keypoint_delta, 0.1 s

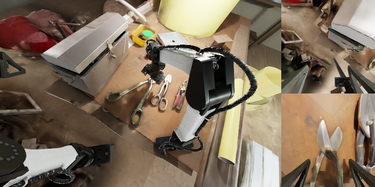R 125 513 381, 5 98 17, 79 7 -61, 93. L -402 270 195, -4 89 46, 99 -1 11, 94. Camera 574, 9 89 46, 100 -10 0

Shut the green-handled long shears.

R494492498515509495516492482 L500500500
